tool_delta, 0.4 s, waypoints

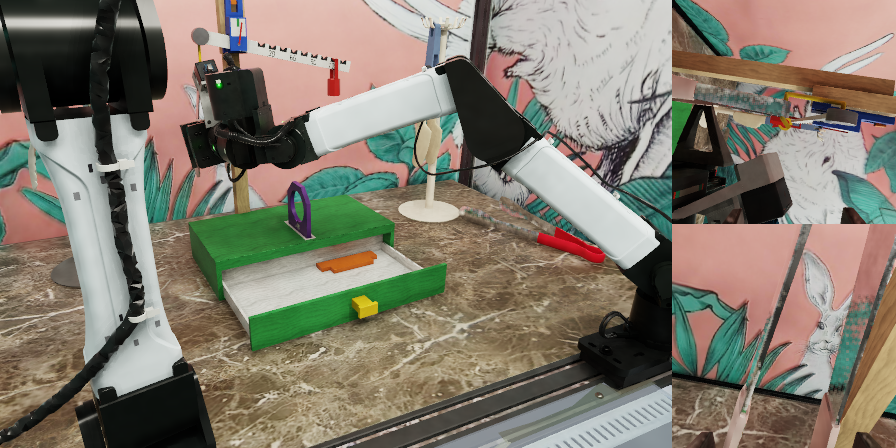R -204 175 806, -45 10 89, 87 -16 46, 65. L -252 49 716, 49 19 85, 1 -98 21, 48. Camera 410, 0 38 92, 100 0 0

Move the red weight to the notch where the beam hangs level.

R539506461501506507501 L500500500500500500499
